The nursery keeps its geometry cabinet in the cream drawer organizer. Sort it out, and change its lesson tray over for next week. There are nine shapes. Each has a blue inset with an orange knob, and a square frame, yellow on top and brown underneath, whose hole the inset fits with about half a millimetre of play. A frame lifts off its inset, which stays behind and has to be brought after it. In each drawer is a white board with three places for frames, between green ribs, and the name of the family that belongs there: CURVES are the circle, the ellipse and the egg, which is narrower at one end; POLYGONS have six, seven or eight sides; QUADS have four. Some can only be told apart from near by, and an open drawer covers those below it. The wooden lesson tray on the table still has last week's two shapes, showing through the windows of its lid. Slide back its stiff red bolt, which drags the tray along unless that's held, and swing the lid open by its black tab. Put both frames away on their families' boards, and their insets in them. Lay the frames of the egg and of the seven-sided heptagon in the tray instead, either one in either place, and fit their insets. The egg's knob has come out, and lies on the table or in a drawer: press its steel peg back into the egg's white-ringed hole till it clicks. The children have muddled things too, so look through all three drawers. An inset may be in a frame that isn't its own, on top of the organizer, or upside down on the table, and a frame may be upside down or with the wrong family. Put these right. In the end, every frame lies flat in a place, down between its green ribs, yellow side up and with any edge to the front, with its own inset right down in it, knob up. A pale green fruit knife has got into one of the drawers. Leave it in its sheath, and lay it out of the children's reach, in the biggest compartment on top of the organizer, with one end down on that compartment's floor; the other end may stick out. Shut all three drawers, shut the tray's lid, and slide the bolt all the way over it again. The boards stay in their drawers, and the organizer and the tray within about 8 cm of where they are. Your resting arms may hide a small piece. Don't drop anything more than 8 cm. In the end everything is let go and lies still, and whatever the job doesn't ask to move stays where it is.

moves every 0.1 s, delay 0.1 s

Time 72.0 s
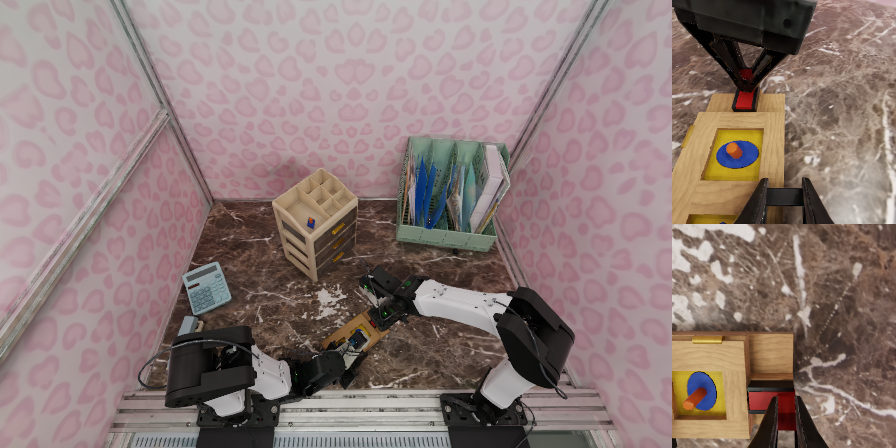C550 R530713337486597518581500559014 L516712314570551550558498419026

R502499505502498501490
R503499504
R503499504
R503499504
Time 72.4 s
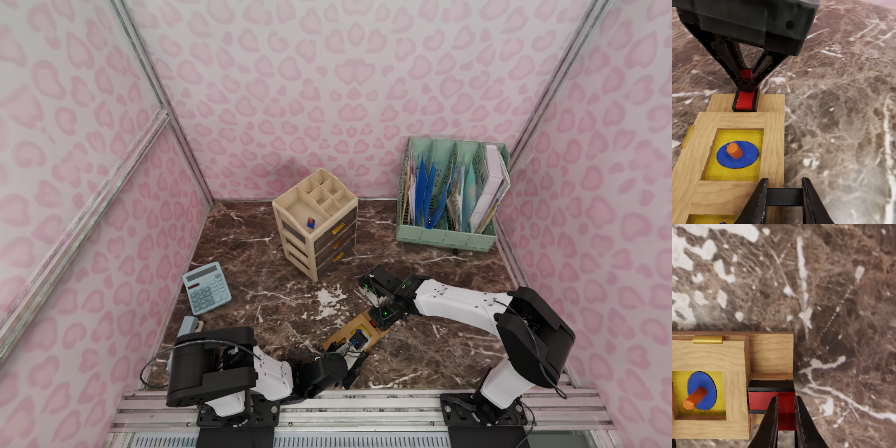C550 R530713337486597518580501560014 L517712314570551551560498420026

R503498503
R503498503
R503498503 L499502501
R503498503 L499502501
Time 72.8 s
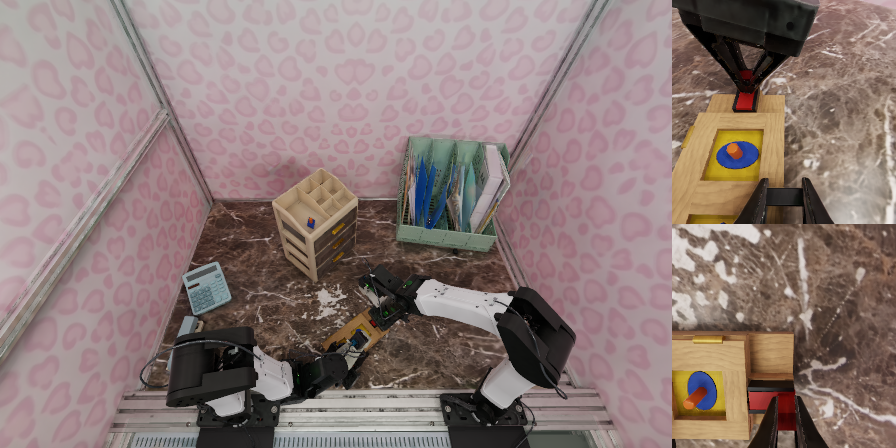C550 R530713337485597518579502561014 L517712314569551551560498420026

R503498503502500499517 L499502501
R503498503502500499517 L499502501
R502498503502500499513
R498497500
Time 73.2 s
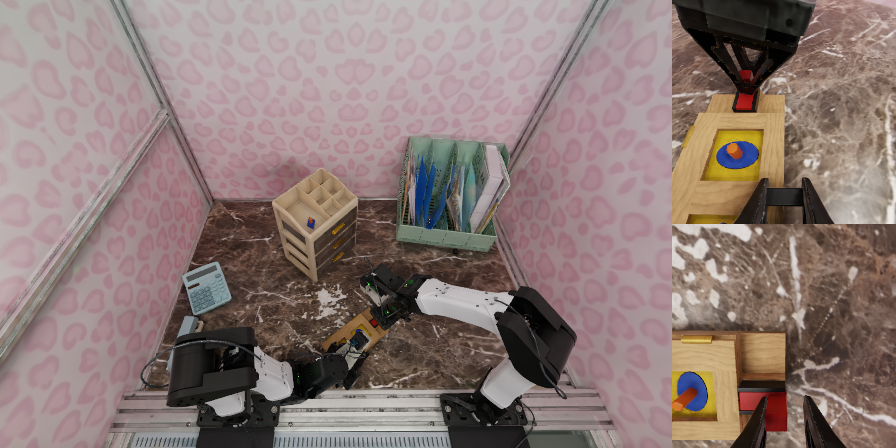C550 R531713338486597518579500561030 L517712314569551551560499420026

R497497499
R498497500
R498497500
R499498501
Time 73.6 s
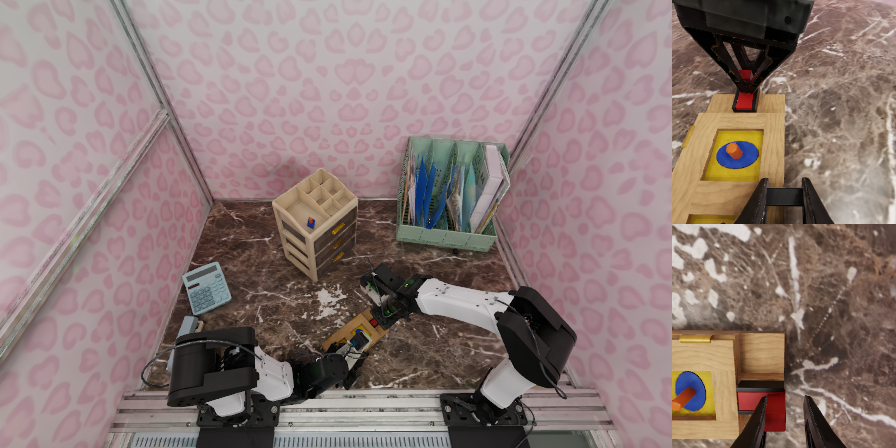C550 R531713338486597518579500561030 L517712314569551552560500420026

R499488500
R499478500
R499472501
R499469502500501501500
